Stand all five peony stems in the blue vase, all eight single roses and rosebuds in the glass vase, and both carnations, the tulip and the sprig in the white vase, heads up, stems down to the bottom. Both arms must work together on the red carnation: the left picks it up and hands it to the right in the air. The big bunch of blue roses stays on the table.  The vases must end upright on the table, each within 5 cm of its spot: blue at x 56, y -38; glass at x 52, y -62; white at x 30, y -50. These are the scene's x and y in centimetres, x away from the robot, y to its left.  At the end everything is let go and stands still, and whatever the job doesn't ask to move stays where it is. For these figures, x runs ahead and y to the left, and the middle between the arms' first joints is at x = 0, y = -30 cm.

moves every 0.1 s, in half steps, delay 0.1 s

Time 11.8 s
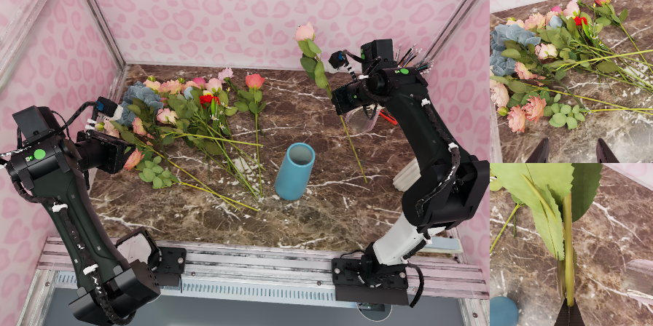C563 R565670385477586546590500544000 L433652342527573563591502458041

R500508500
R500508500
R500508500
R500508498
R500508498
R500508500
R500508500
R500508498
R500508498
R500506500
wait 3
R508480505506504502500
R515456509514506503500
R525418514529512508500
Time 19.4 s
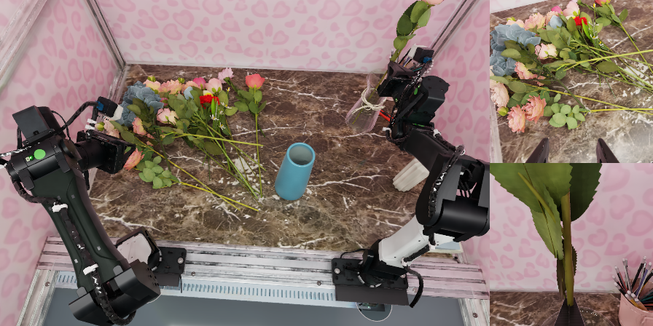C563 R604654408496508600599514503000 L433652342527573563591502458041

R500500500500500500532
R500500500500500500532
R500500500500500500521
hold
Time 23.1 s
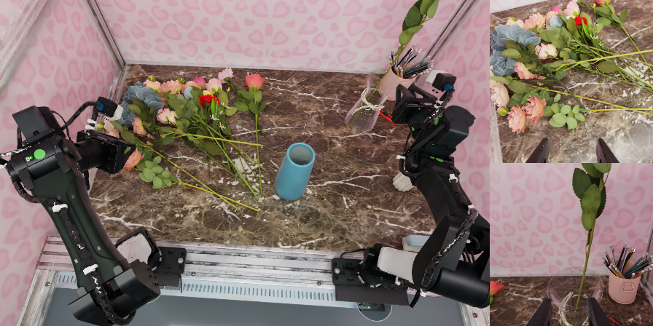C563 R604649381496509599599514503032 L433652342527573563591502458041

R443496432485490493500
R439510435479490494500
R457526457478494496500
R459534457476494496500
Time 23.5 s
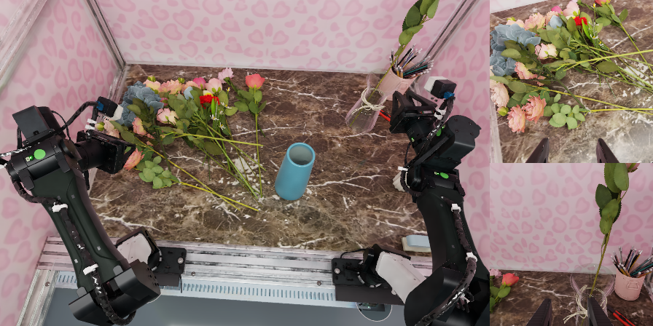C563 R596643371491510599599510508032 L433652342527573563591502458041

R458536453474496496500
R451528440473494494500
R464520453479498494500
R466522454479498494500
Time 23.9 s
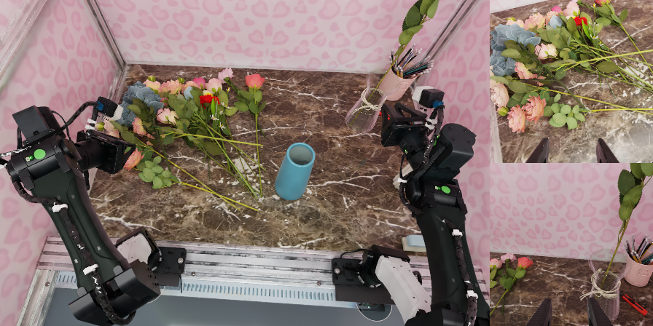C563 R586644360485519597599509513032 L433652342527573563591502458041

R460522455477498494500
R449514444477496492500
R466500454485498493500
R469502458485500491511
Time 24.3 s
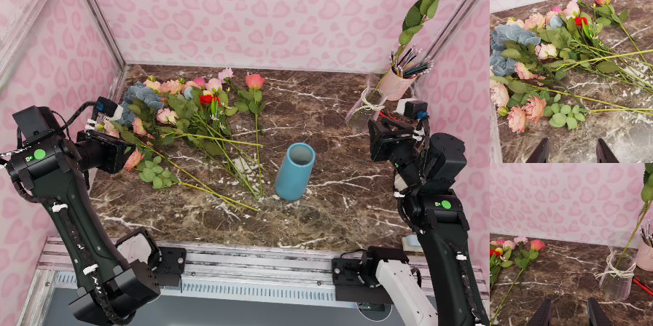C563 R578647353481527594598509518032 L433652342527573563591502458041

R465514459481500489511
R446522450479496490506
R469514462483502491500
R475518468485506491513
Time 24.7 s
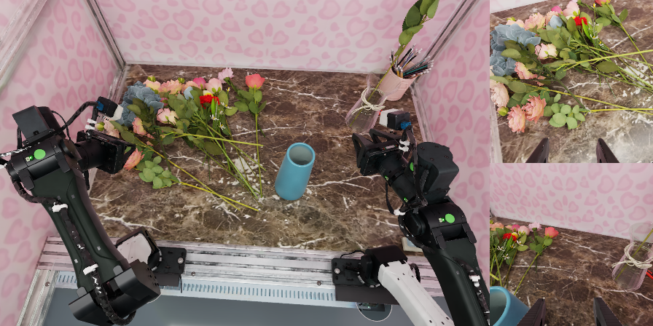C563 R568649344474535590597505525042 L433652342527573563591502458041

R472522472483508493513
R453528466481502493507
R474516476488508495500
R481520485488512495518
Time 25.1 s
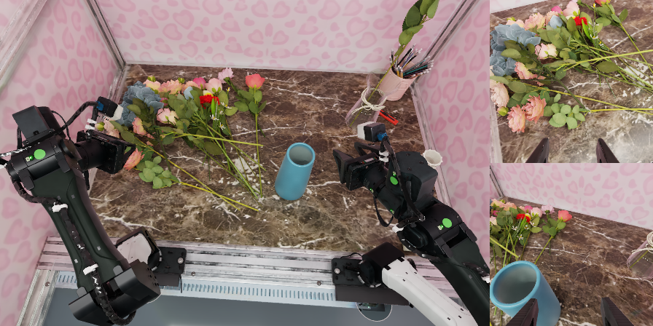C563 R558655336470545584595503533055 L433652342527573563591502458041

R473530490485512493518
R455538487483506493509
R467528495488508495500
R478524498490510497514
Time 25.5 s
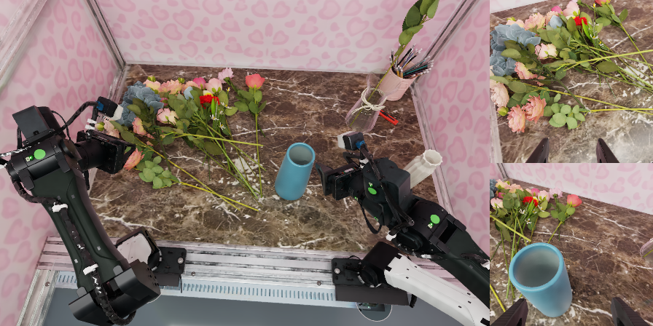C563 R552661333470552580594501534072 L433652342527573563591502458041

R480520498492508499514
R474522496492506499507
R474522496494504496500
R480520500494506496500
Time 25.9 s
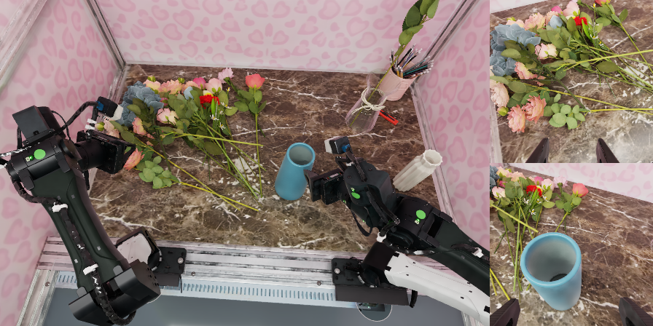C563 R547665332470557577594501535086 L433652342527573563591502458041

R490514501496506498500
R492512503498508498506
R492512501498506498506
R490514501498504496500
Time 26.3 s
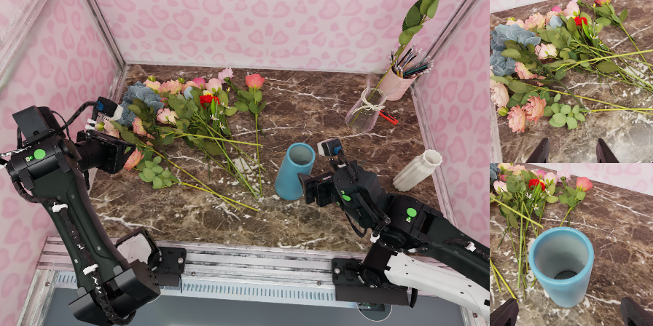C563 R544667331470559575594502535089 L433652342527573563591502458041

R490516501496504496500
R490516501496504496500
R492514503498504496500
R496510502500506498500
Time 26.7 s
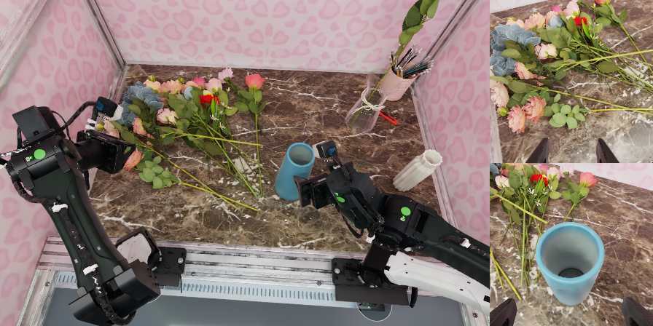C563 R542669330470561573593502536091 L433652342527573563591502458041

R498506504500506498500
R500506506500506498500
R500506506500506498500
R502504506502506498500
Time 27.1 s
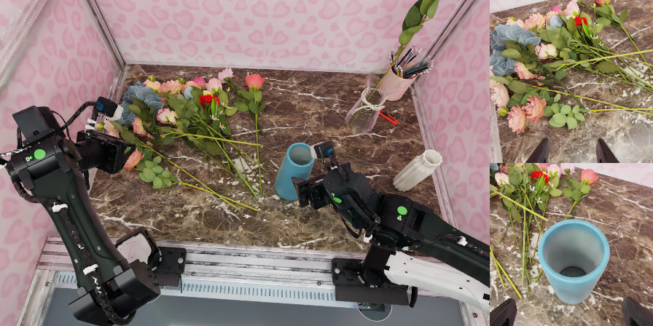C563 R541669330470562573593502536091 L433652342527573563591502458041

R502504506502506498500
R502502504
R500502504
hold
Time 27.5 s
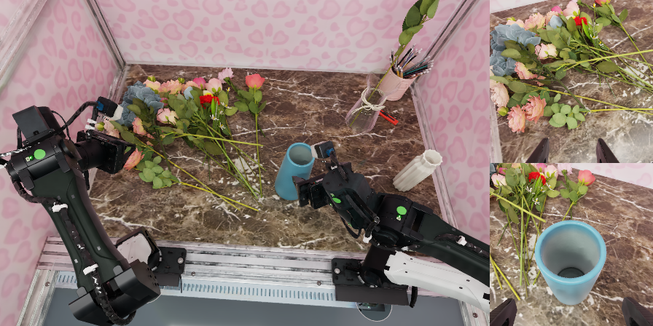C563 R542669330472561574594501534091 L433652342527573563591502458041

hold
hold
hold
hold
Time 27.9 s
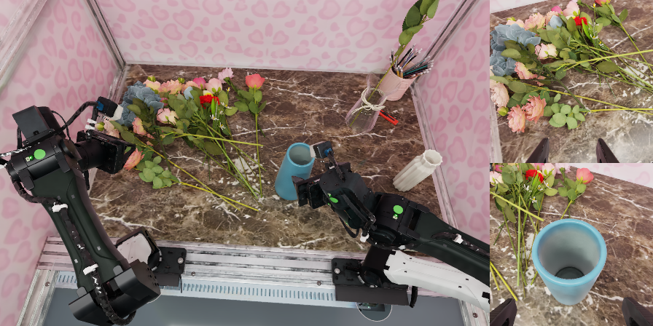C563 R542670330474562574594500534091 L433652342527573563591502458041

hold
R495508510
R492516521
R485528535
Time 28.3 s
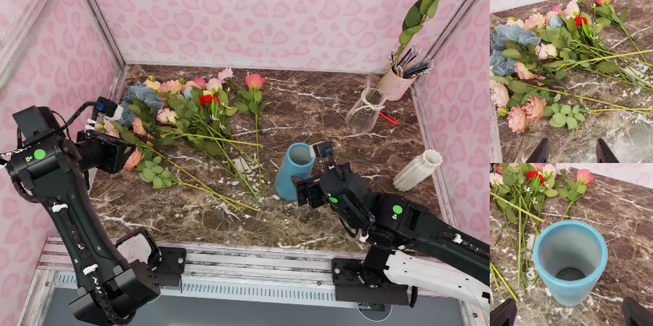C563 R542671331473561575594501533091 L433652342527573563591502458041

R481528542
R477526538500494500500
R474518532500492502500
R476508526502492504500
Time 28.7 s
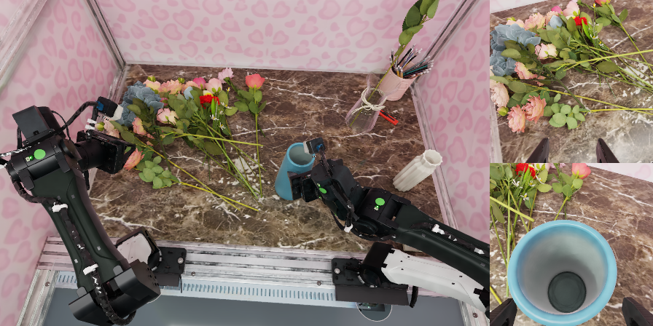C563 R540678337477563574595499531091 L433652342527573563591502458041

R480506524502492504500
R483508519502492502500
R487508517502492502500
R489504511500494502500
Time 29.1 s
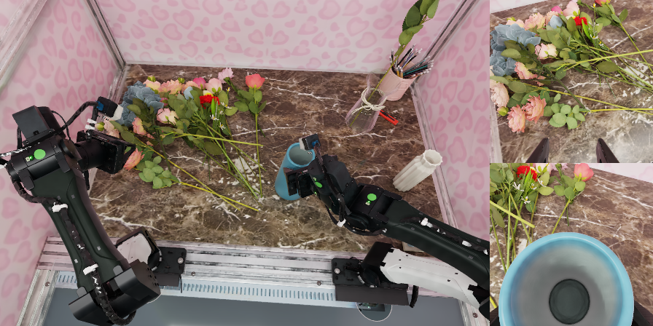C563 R538679341475562574595500532091 L433652342527573563591502458041

R489504511500494500500
R489506513
R489508515
R493504511
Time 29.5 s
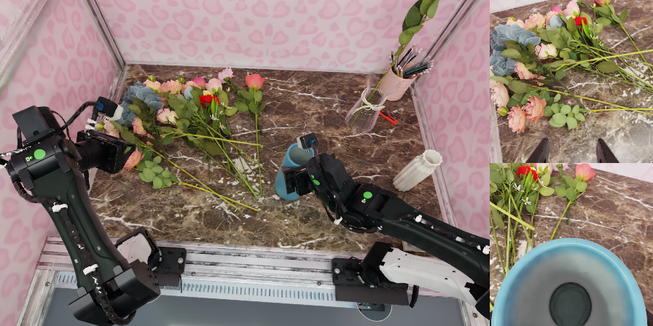C563 R537680342475562574595500532091 L433652342527573563591502458041

R492502507
R494500502
R496502502
R498502500
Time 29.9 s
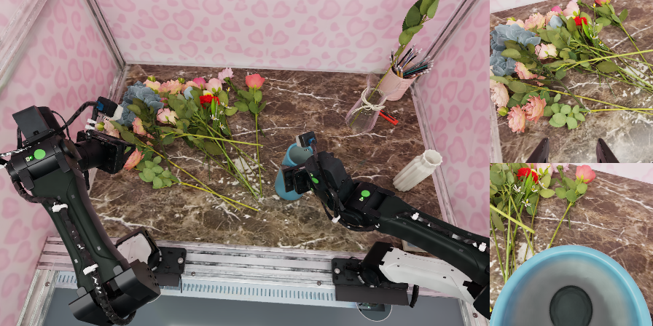C563 R537680343474562574595501532091 L433652342527573563591502458041

R498504500
hold
hold
hold
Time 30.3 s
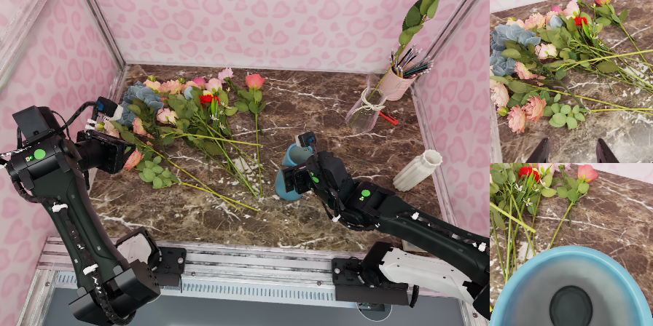C563 R536680343473562574594501534091 L433652342527573563591502458041

hold
hold
R500500500500500500460
R500500500500500500460
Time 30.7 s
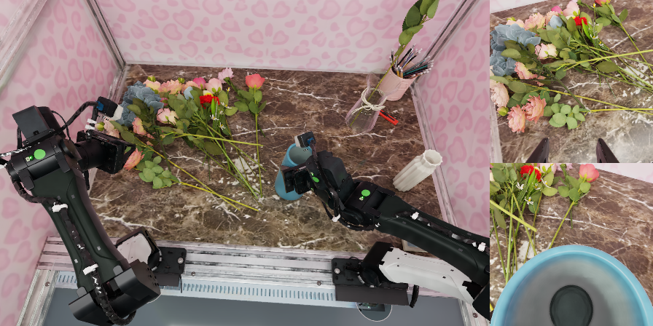C563 R537681343473562574594500534079 L433652342527573563591502458041

R500500500500500502460
R498500500500500502460
R498500500500500502460
hold
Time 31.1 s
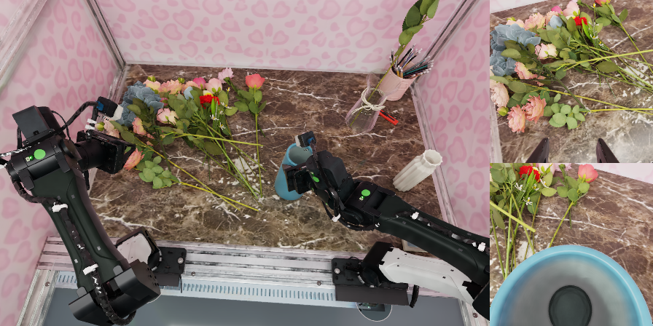C563 R537681343473562574594500534079 L433652342527573563591502458041

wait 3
R500482500
R500462500
R500430500
R500398500
R498374504
R495352512513502509490
R490356521521504516490
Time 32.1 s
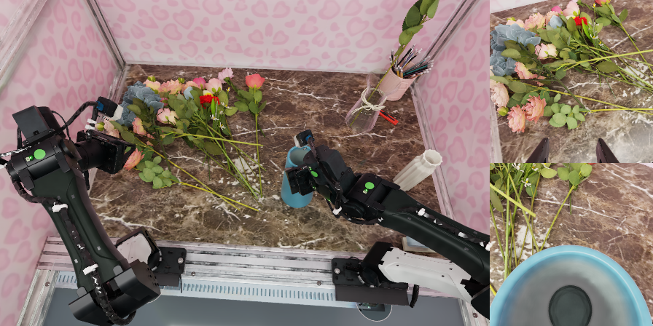C563 R538679339478572565593496537079 L433652342527573563591502458041

R484356527528506522490
R484364529528506524490
R488378529528506522490
R488386529528506522490
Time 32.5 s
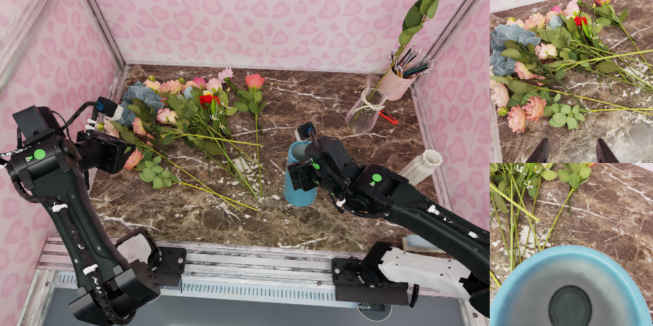C563 R538672339478574564593495537079 L433652342527573563591502458041

R484390529530506524490
R484392529530506524490
R482388531530506526490
R483386533532508526490
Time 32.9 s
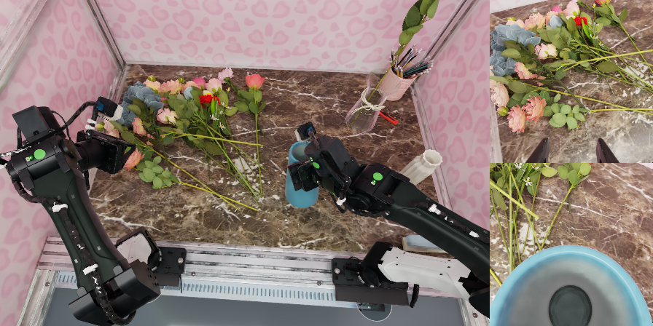C563 R539672339479575563593494537079 L433652342527573563591502458041

R483392533530506526490
R488410529528506522490
R492434523521506518490
R495454514517504513490
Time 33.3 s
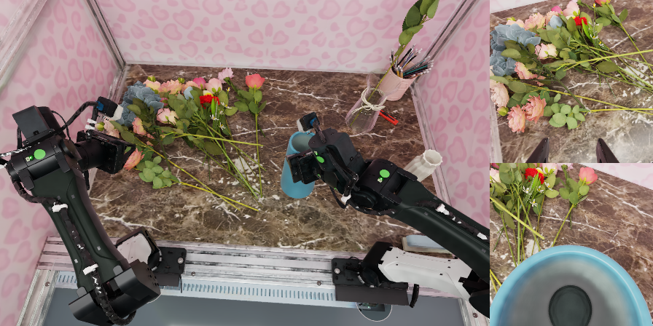C563 R537664342475568569593498536079 L433652342527573563591502458041

R497470508511502509490
R496482506506502506490
R496488504504500506490
R496492502
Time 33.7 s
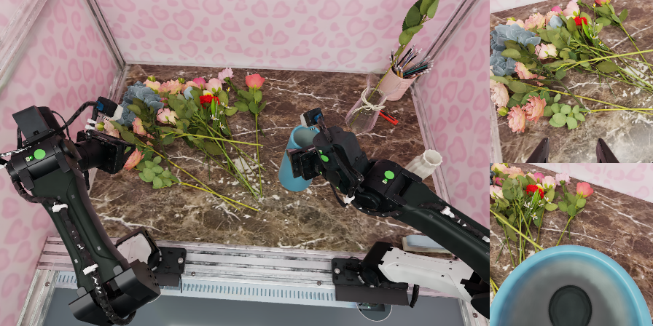C563 R537660343474564573594499534079 L433652342527573563591502458041

R496494500
R496498498
hold
hold
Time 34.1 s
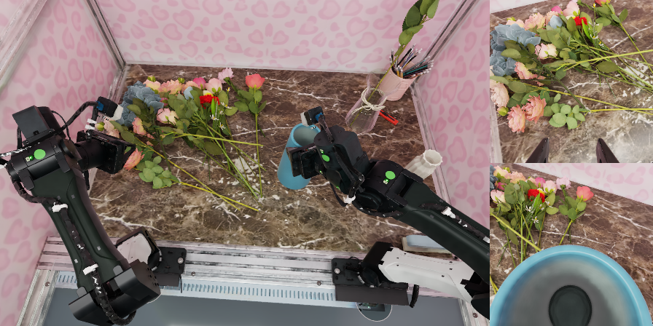C563 R537659343474563573594500534079 L433652342527573563591502458041

hold
R500502520
R499502540
R497502568
R491502587498498498490
R482504580498494498490
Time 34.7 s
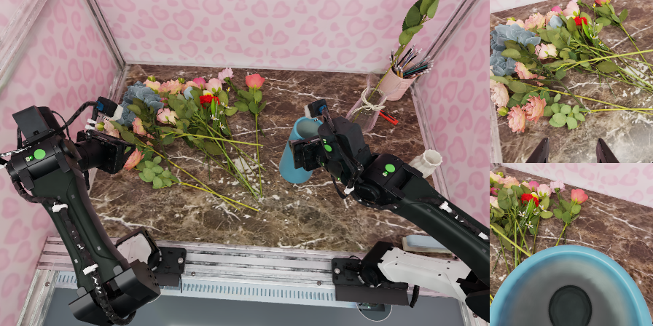C563 R539658350476563574595501530079 L433652342527573563591502458041

R476502578500490500490
R476500578500488502490
R478500574500488502490
R480498580500490502490
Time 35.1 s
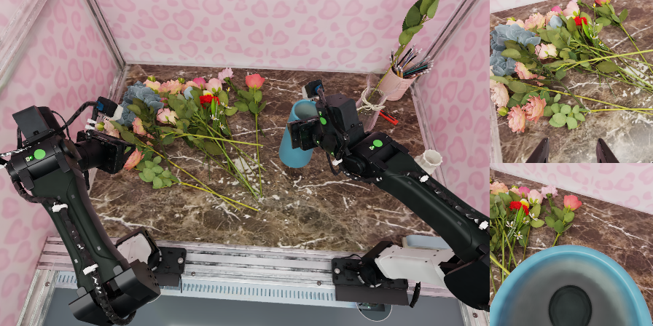C563 R539659363478563574596500529079 L433652342527573563591502458041

R480500582500490502490
R478500574500490502490
R478500580500490502490
R480500582500490502490
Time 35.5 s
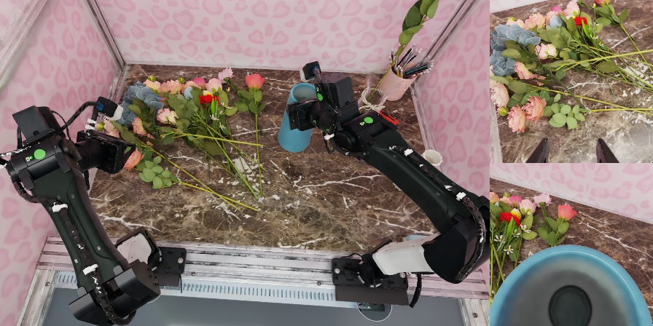C563 R539659377479563574596500527079 L433652342527573563591502458041

R482502576498490502490
R484502577500490502490
R484504579498490502490
R482504572498488502490
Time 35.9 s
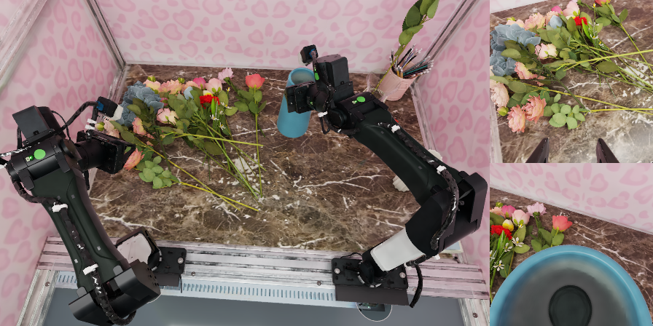C563 R539658390480563575596500527079 L433652342527573563591502458041

R482506576498490502490
R484510575496490502490
R483512568496490502490
R486516571494490500490
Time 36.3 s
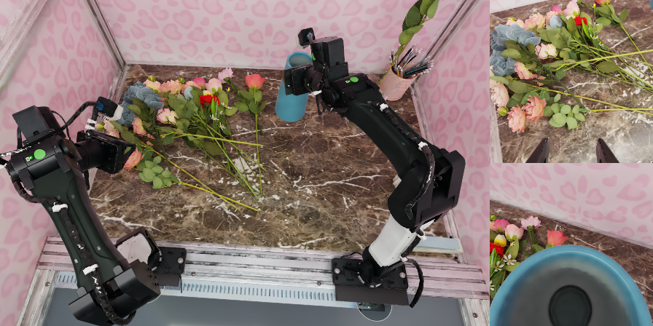C563 R538657402480561576597500526079 L433652342527573563591502458041

R487520571492490501490
R487520563492488501490
R488544551492488501490
R489570537490488499490
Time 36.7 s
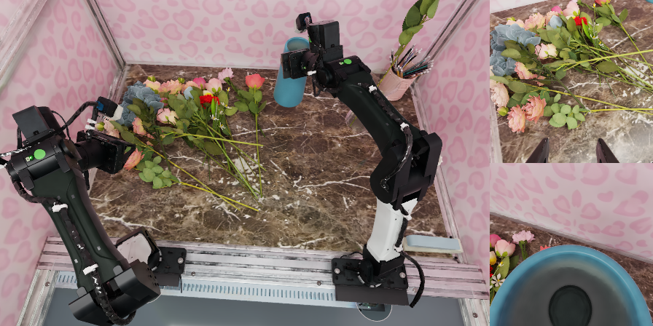C563 R538658416480560577597500525079 L433652342527573563591502458041

R485592519490488499490
R483594511492488501490
R482580503496488504490
R482570501498488504490
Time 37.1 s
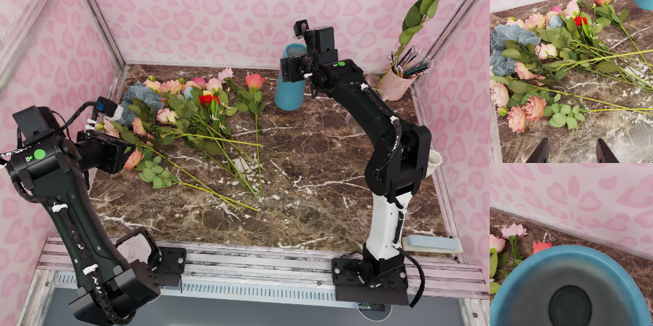C563 R539669419481564575597499525079 L433652342527573563591502458041

R482558501500490504490
R484548503500490504490
R486538501500490504490
R486538501498490504490
